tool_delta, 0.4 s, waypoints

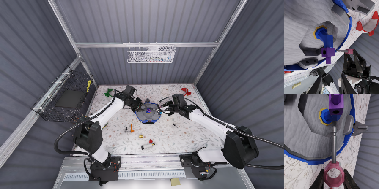R 163 660 410, -49 71 50, -24 -67 71, 31. L 12 620 380, 72 69 10, 50 -61 61, 29. Camera 792, -1 77 64, 100 1 0

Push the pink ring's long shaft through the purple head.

R504501503497505496488 L498492510503498497499
